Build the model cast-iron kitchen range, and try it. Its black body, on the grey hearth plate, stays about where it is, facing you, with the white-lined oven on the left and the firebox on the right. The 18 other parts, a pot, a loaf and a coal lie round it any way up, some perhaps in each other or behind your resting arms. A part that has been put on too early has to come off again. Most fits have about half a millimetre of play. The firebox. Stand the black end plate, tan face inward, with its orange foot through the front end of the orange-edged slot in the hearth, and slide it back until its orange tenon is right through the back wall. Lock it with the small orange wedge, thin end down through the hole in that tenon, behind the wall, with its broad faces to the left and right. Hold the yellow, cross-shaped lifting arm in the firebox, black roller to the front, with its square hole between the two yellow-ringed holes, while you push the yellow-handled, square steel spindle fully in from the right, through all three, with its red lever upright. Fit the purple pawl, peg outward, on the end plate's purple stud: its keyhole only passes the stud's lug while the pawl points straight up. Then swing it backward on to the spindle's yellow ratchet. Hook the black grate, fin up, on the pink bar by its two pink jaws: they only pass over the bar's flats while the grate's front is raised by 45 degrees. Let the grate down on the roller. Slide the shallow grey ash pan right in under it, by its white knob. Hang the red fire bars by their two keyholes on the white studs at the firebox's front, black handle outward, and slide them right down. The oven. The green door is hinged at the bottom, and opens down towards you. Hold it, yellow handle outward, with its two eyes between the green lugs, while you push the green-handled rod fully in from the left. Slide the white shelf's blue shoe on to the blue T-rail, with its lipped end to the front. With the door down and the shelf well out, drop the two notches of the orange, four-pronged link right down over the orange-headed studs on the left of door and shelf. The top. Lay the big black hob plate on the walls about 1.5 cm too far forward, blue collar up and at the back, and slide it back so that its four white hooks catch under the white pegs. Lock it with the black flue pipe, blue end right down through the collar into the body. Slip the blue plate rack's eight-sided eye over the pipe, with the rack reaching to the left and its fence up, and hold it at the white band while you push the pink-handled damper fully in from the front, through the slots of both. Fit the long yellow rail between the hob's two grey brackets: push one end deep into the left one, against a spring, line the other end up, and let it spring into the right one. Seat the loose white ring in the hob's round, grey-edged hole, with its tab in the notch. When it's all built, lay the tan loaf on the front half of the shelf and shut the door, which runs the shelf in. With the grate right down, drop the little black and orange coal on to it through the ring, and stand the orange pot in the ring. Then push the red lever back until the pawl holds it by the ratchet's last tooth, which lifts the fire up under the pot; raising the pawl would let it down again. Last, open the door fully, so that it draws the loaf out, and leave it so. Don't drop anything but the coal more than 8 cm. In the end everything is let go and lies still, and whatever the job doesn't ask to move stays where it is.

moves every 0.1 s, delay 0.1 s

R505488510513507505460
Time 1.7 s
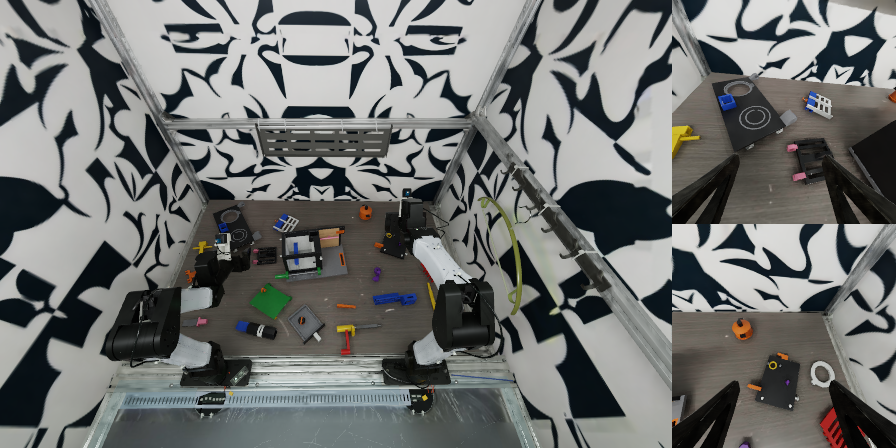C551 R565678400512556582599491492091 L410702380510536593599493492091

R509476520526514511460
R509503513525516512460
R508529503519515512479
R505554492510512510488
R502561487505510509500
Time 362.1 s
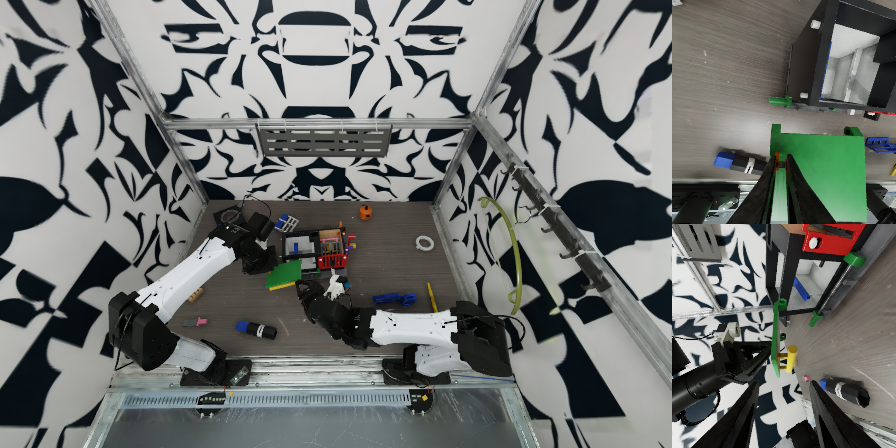C551 R475682331440535572519593470051 L449686350514596523597482517014

R499498500
R499498500
R499498500
hold
hold
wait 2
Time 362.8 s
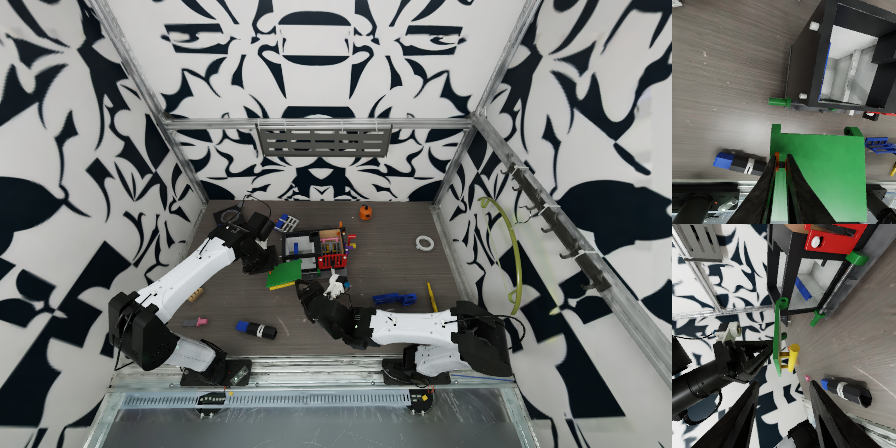C551 R475681331440535572519594470051 L449686350514596523597481517014

hold
R496503505
R493505509500500501500
R491506512
R493505510
R493501509501500502500
R491498508502500503500
R491499509502500503500
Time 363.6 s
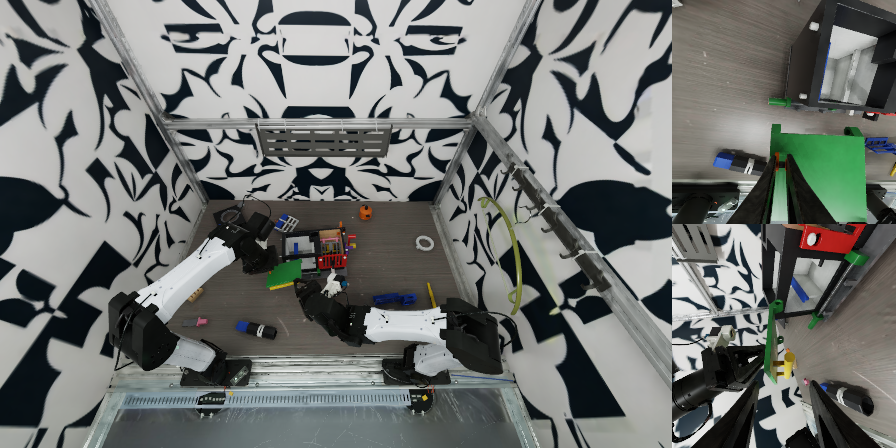C551 R473684333441536572519593469051 L449686350514596523597481517014

R492500509
R492500510
R492499508
R494498506
R496498504
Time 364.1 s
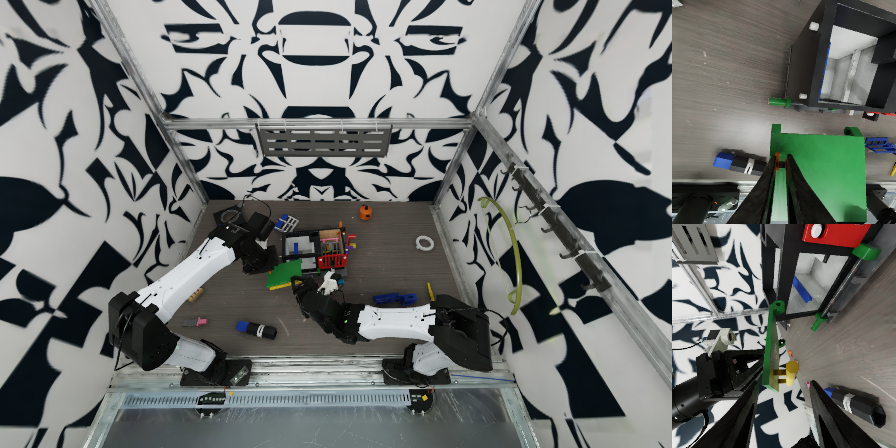C551 R470685336442535573517594469051 L449686350514596523597481517014

R497498503
R498498503
R498498503
R498499502
hold
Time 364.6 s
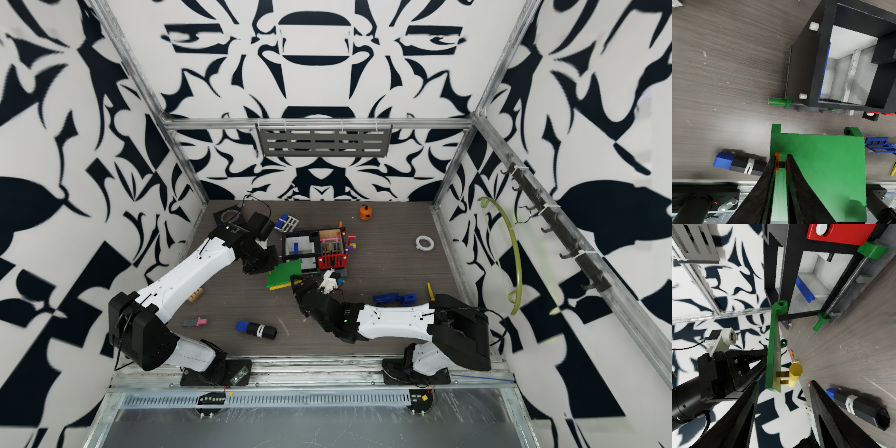C551 R470685336441534573517594470051 L449686350514596523597481517014

hold
hold
hold
R497500503500499501500
R493500505
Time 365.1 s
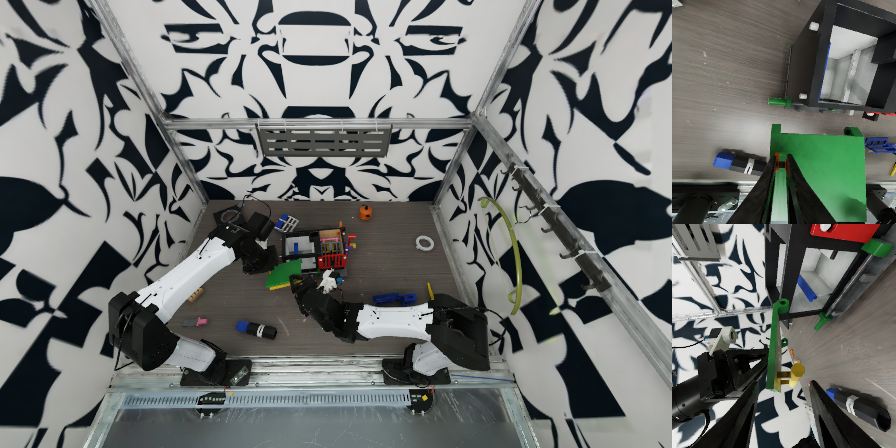C551 R469685337440533573517594471051 L449686350514596523597481517014

R494500504
R494501504
R496502504
R496503505
R496504506
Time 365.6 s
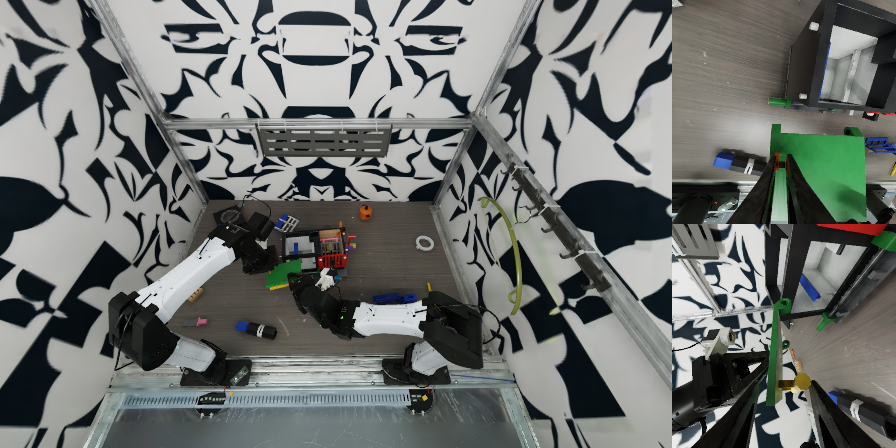C551 R467685339439533572517594471052 L449686350514596523597481517014

R496503506500501500500
R496503506
R497501503
R499501502
hold
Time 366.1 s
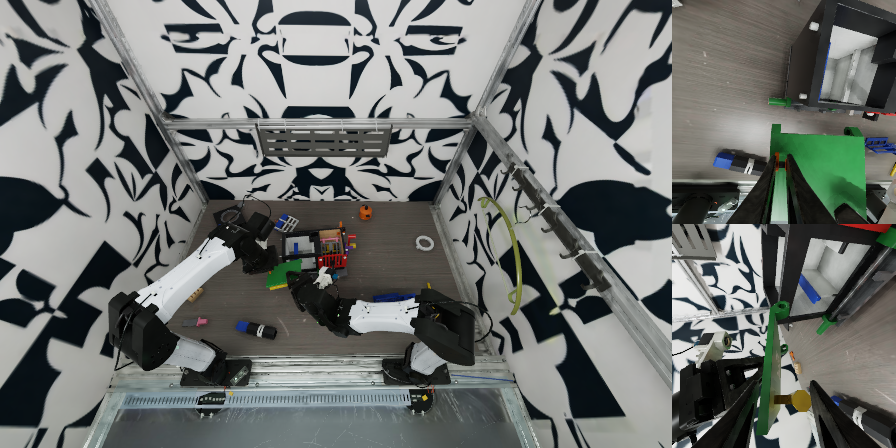C551 R466687341440533573517594471052 L449686350514596523597481517014

hold
hold
R500500500500500500460
R500500500500500500460
R500500500500500500467
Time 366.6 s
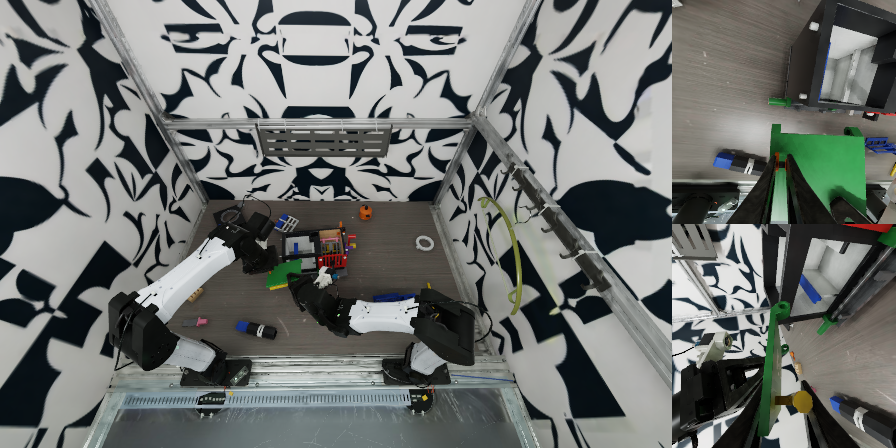C551 R466687341440533573517594471032 L449686350514596523597481517014

R500499500500500500471
R500499500500500500471
R500499500500500500471
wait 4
L500500499500500500514
L500500499500500500512
L500500499500500500510
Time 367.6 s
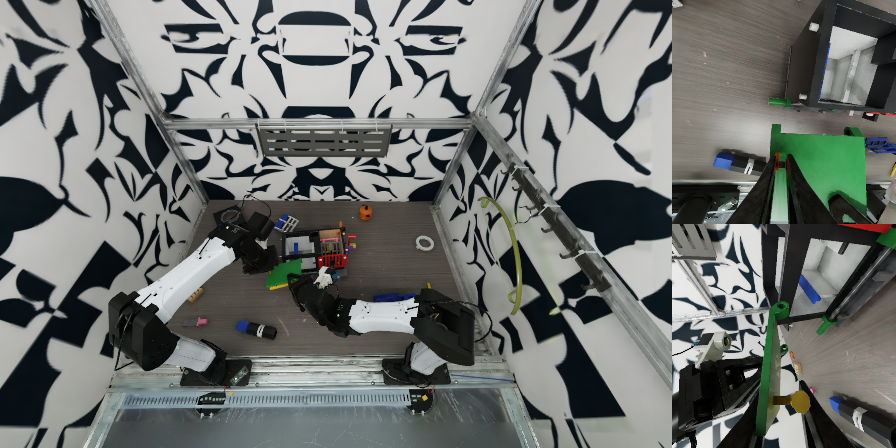C551 R466687341440533573517594471030 L449686350514596523597481517020

hold
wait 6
L494492485494500502500
L489483471489500503500
L506460484495498489500
L525443501503495474500
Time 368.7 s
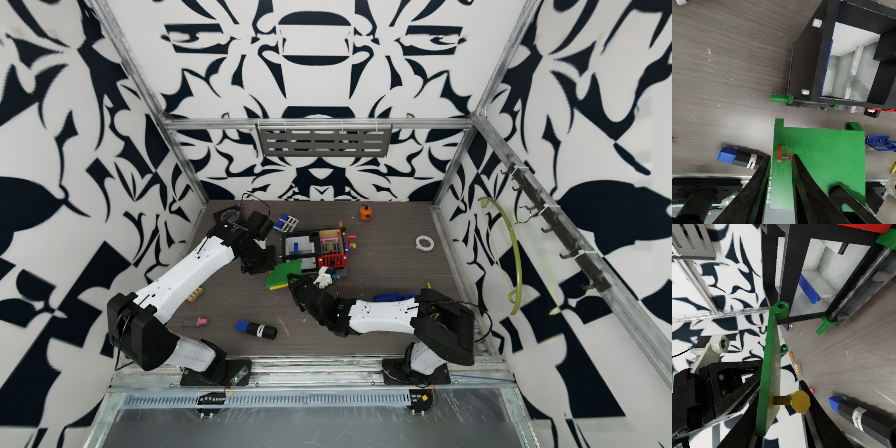C551 R466687341440534573517594471030 L448683348514597520597482517026

L527441508508490462500
L520446508508487456500
L511450505507487453500
L510453503507490451500
R497480499501497506490 L509450500508495450500
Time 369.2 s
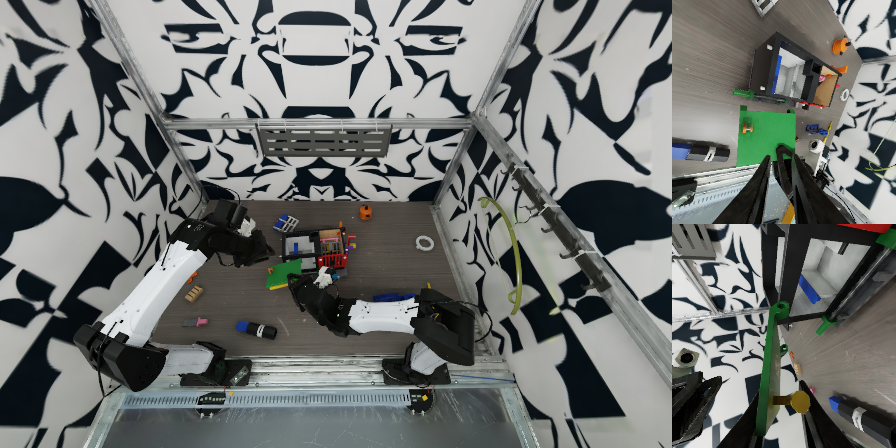C551 R466687341440534573517594471030 L453664350550580534577441526026

R494460497503494512490 L508444496511499450500
R504432499507493521490 L503438489516503452500
R515411501511493529490 L499436482519506454500
R526411503513495531490 L493452481519504465500
R532425503514496528490 L488467483517500474500
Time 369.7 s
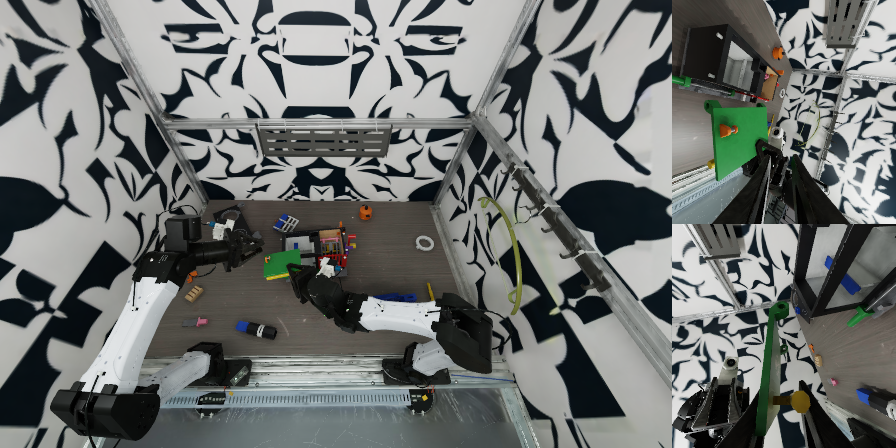C551 R468668342432517571500597476030 L450648347579537548531407521026

R523459507509499516490 L497486485511502484500
R512483512505500508490 L505498488506504490500
R502496508503500503490 L509499493503506495500
R499501503 L506498497503504497500
R497501499 L504495498503503498500
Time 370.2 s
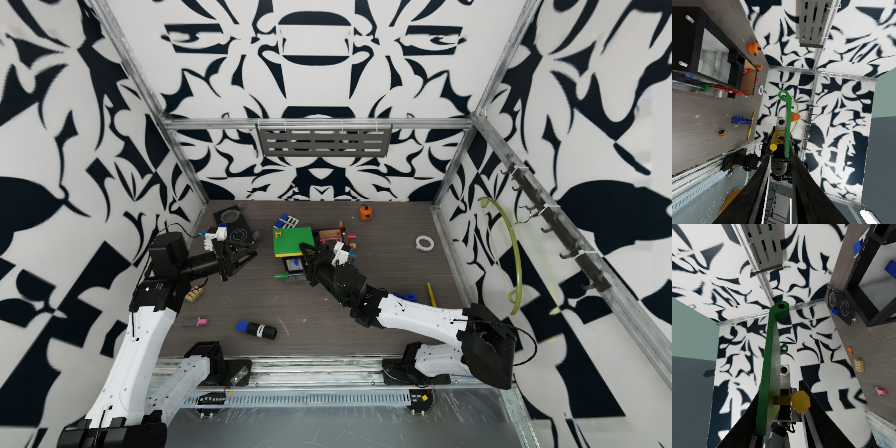C551 R476653348433498574481597486030 L448646342584519552514402513026

R497500497 L503496499503503498500
R497500497 L503497498502503499500
R497501497 L503498498502503499500
R498502498 L502499498502502499500
R499503499
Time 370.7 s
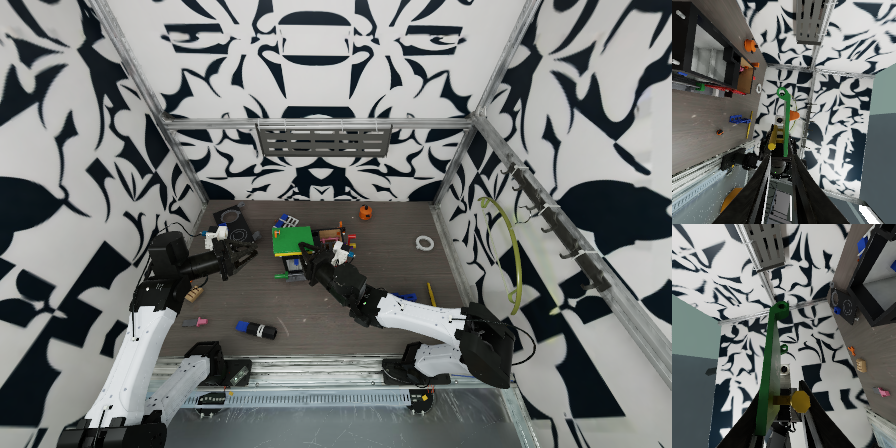C551 R476652348433496574480597487030 L449645342585517550514402511026

R500504499
R500504499 L500498499
R500504499 L500498500
R500502500
hold
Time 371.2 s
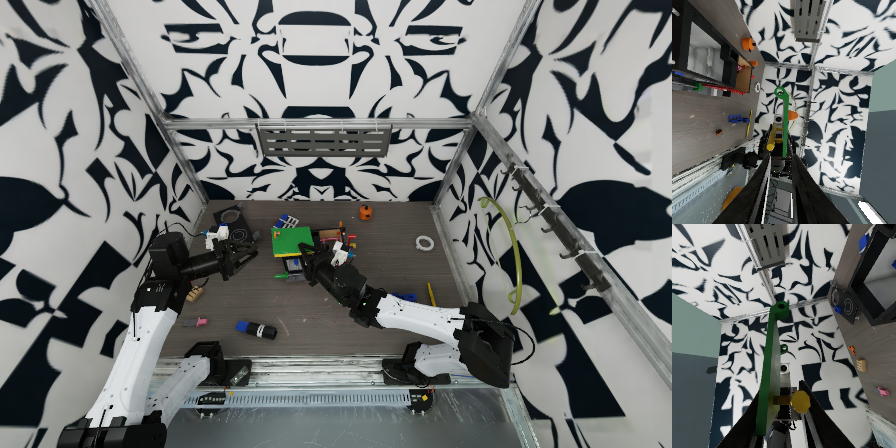C551 R476652347432496573480597487030 L449645342585516550513401510026

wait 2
L505500504
L509501507500501499500
L510501510
L505503511
L503504512499497500500
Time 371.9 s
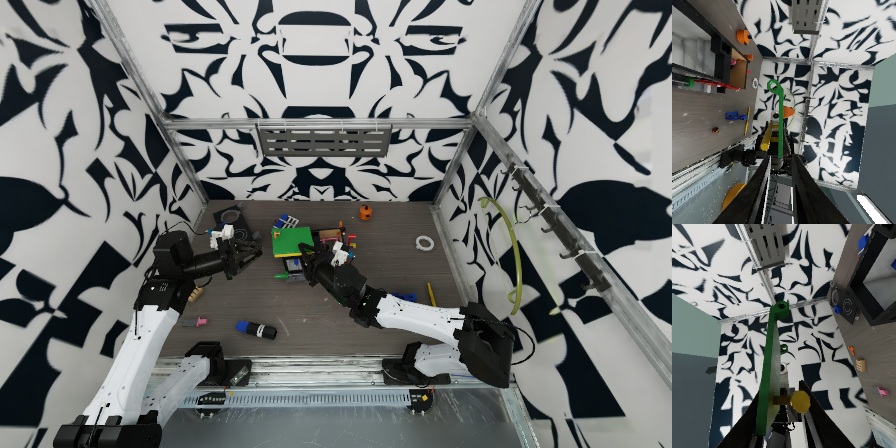C551 R476653347432496573480597487030 L452644342587515546512401508026

L503504512499497500500
L504504512
L504505512
L504505512500497500500
L502504511500497500500
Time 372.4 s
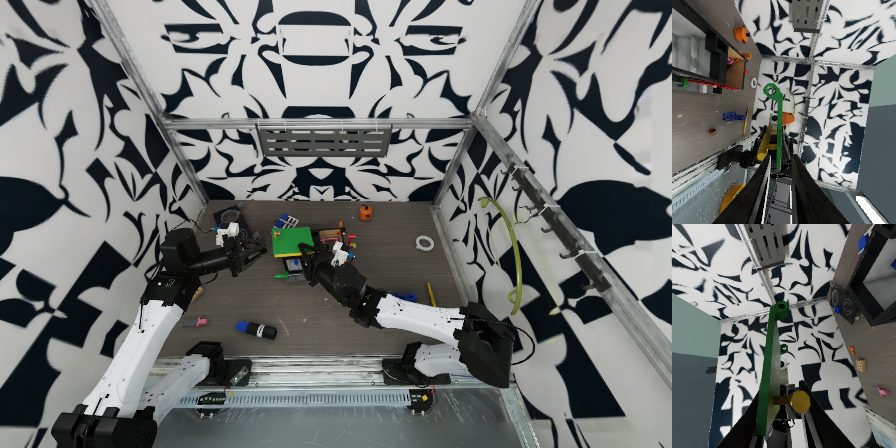C551 R476653347432496573480597487030 L455644344588514545511401509026

L500504510499497500500
L498503508499497501500
L498503507499497501500
L498503506500497501500
L498503506500497501500
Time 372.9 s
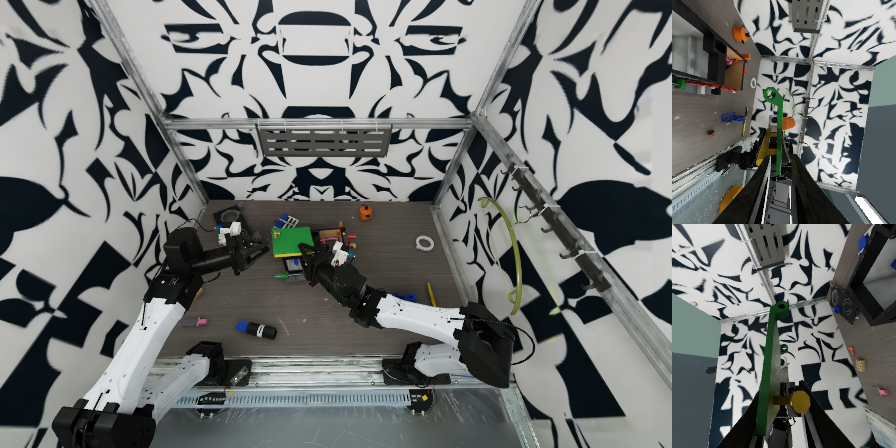C551 R476653347432496573480597487030 L456645345588514546511401509026

L498503505
L499503504
L499502502
hold
hold
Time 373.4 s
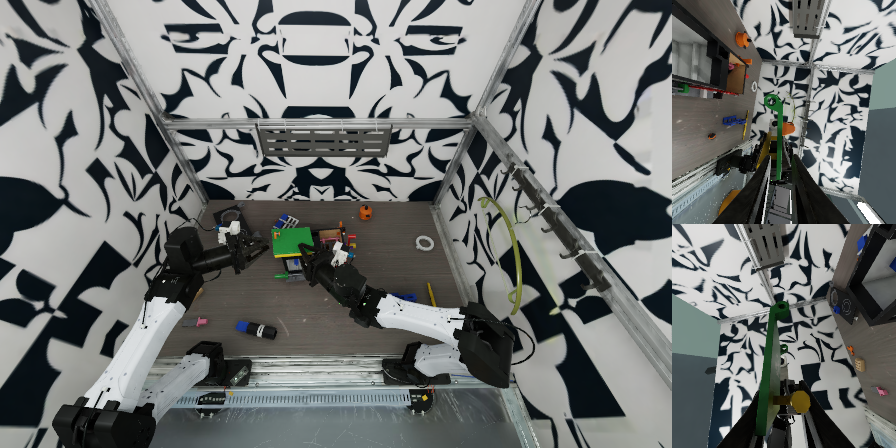C551 R476653347432496573480597487030 L455645346587514548511401509026

hold
L503499504500499500500
L506498508501497499500
L506498508
L506499507
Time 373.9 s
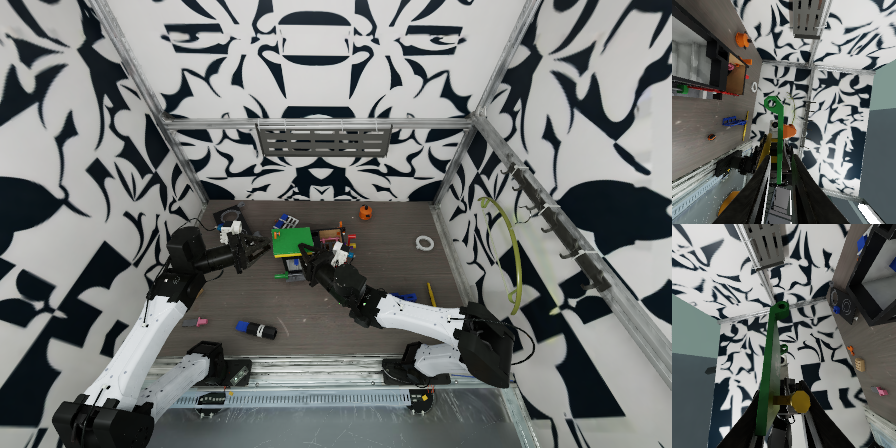C551 R476653347432496573480597487030 L457646347586514548511401509026

L506499506500499500500
L507501504
L508501504
L507499503500501500500
L508499503
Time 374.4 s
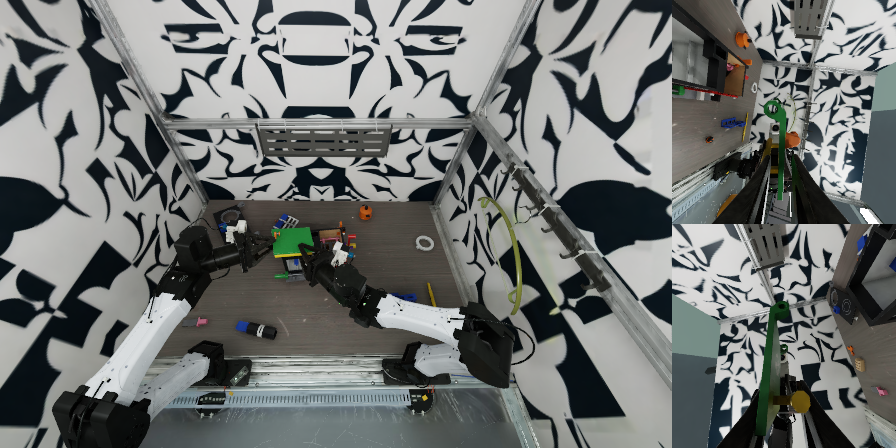C551 R476653347432496573480597487030 L460647349586515548512401510026

L505499503
L504497502
L501496501
L500497501
L500497501
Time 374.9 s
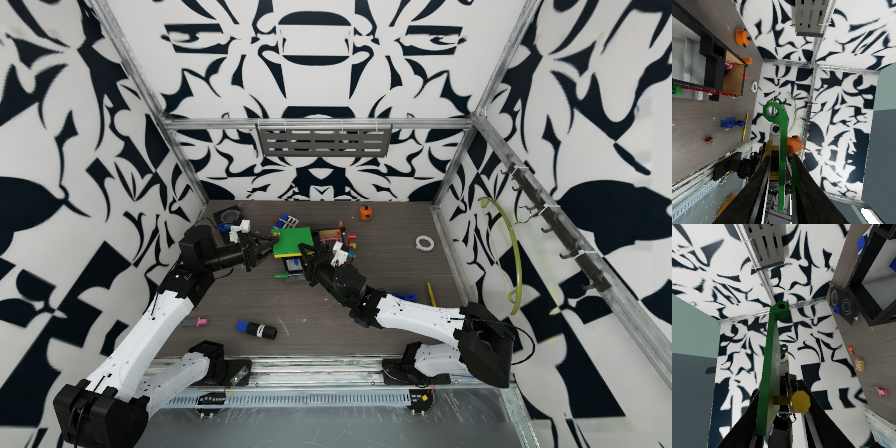C551 R476653347432496573480597487030 L461647349587515548512401510026

L500497500
L500498500
L500498500
L500498500
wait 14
L500499500500500500474
L500500500500500500474
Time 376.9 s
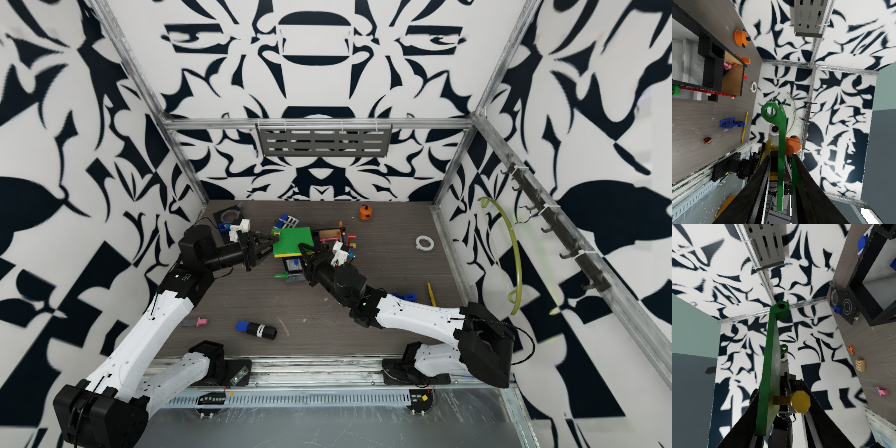C551 R476653347432496573480597487030 L461647350587515548512401510018

L500500500500500500491
L500500500500500500495
L500500500500500500495
L500500500500500500495
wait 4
R500501500499500500514
R500501500499500500512
R500501500499500500511
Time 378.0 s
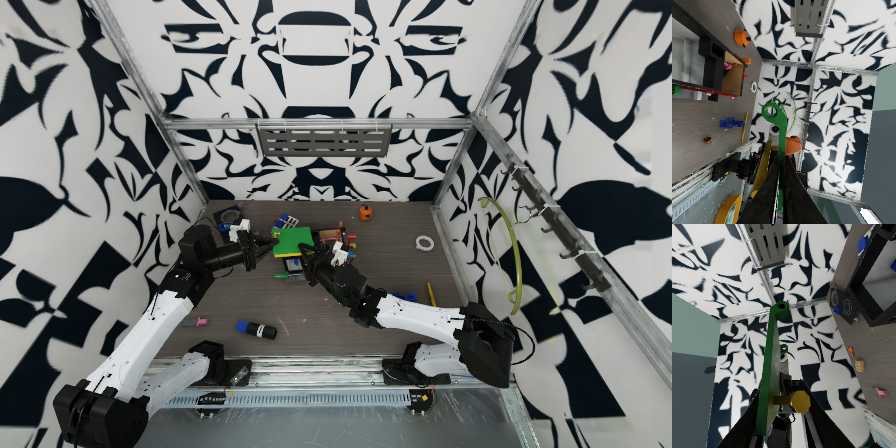C551 R476652347432496573480597487035 L461647350586515548512401510006

R501503500
R501504500
R501504500
R500504499
R500504499
R501504500
R501503500
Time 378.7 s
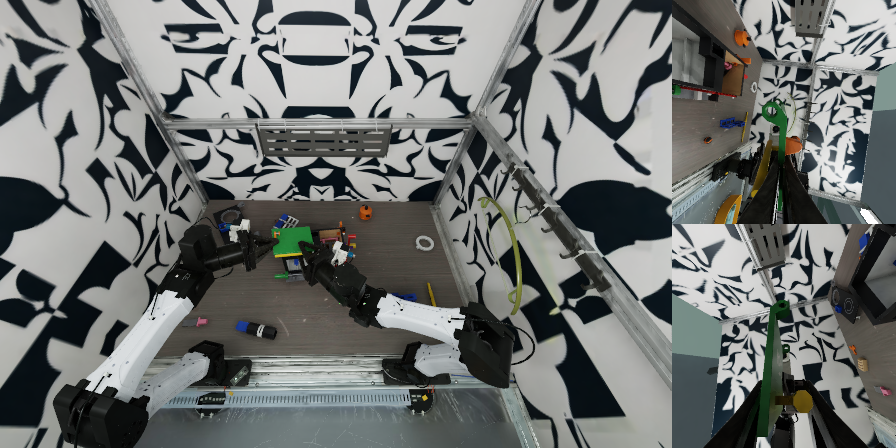C551 R475652348432496573479597487041 L461647350586515548512401510006

R501503500
R500502499
hold
hold
R512510493499502496511
R522518485497504493511
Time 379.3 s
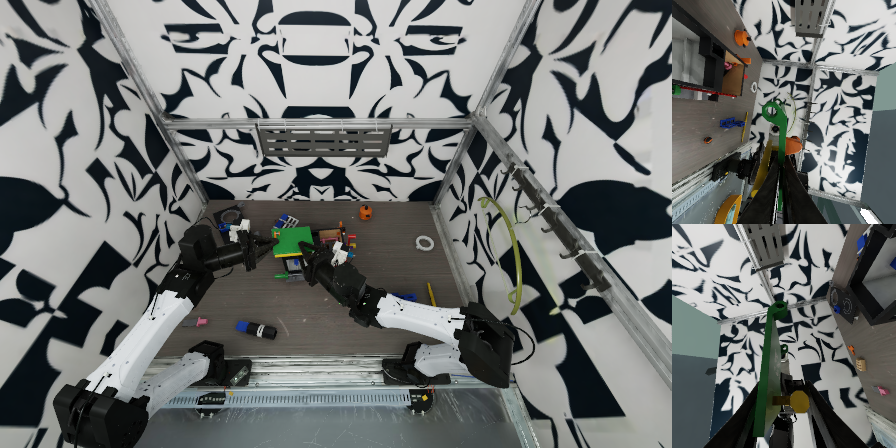C551 R476653347432497573480597486043 L461647350586515548512401510006

R534518475498504491507
R540512470499504490500
R537492480502505497500 L506490506503499499495
R530477490504505502500 L511481512506498499495
R517485499503504502500 L520483510504501499495
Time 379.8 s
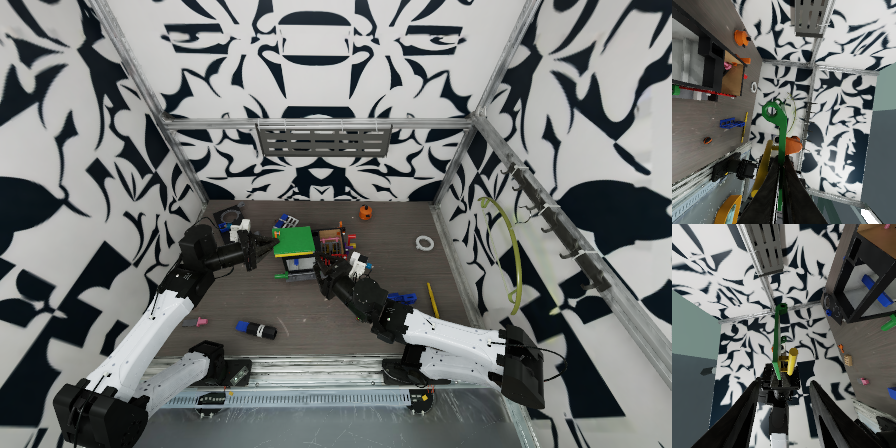C551 R489651338434498575483598488052 L462646350587515548512401510006

R506497501 L523489506502504500495
R501503503 L516497503500503500495
R500504502 L507500502
R500503502 L500499502
R500503502 L499498502
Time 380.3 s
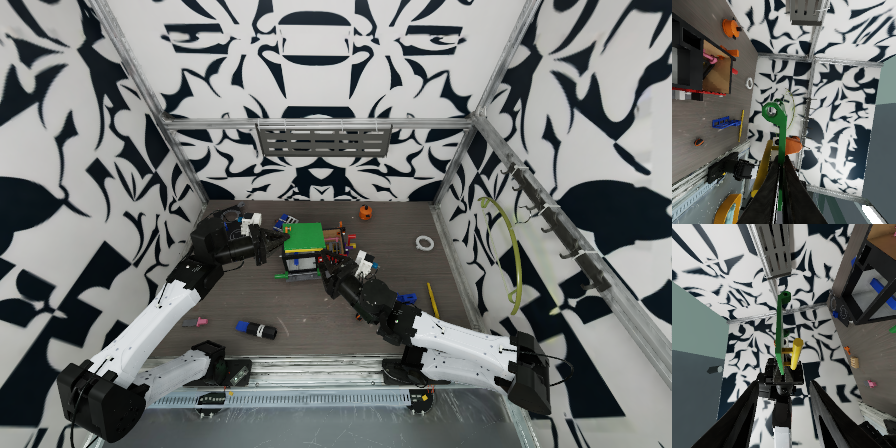C551 R491648337435495576481598490052 L469644351589514544512401507006

R500502502 L500498501
R500502502 L500498501
L500498501
hold
hold
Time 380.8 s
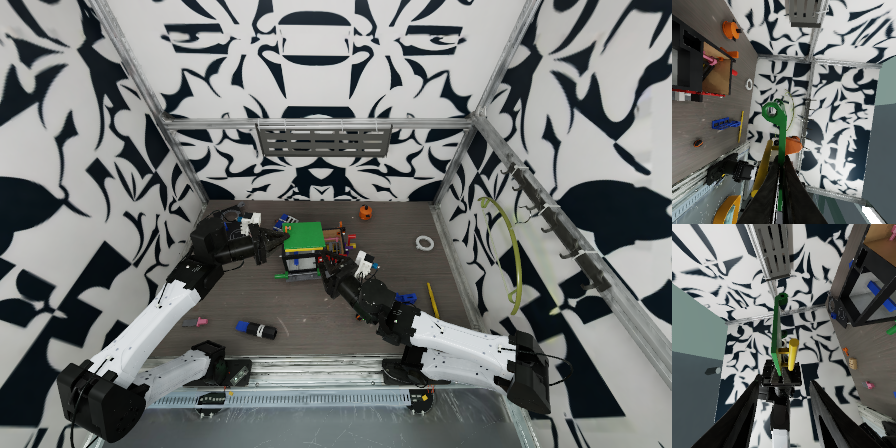C551 R491649338436496576482598490052 L469643352588514545512401507006

hold
hold
R496499506
R493499510
R491498513501499500500
R493490508502498502500
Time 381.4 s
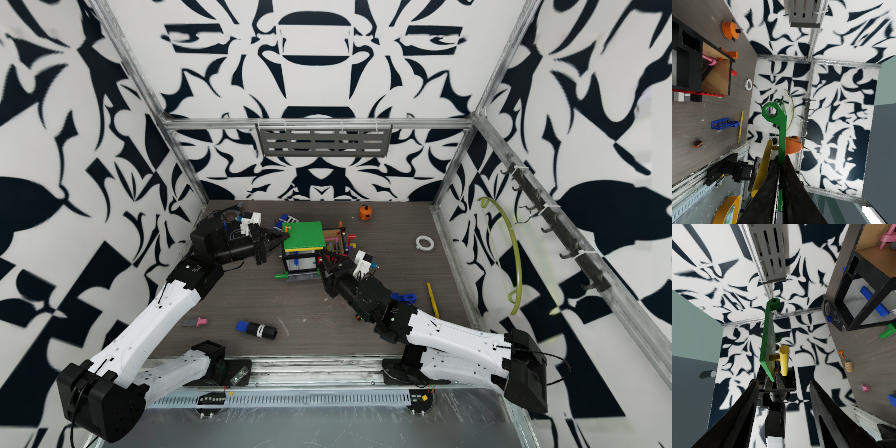C551 R491652340437500578485598489052 L469643352588514545512401507006

R493483505503497504500
R492482503503497505500
R491484504503497504500
R492486505503498503500
R492486506503498503500
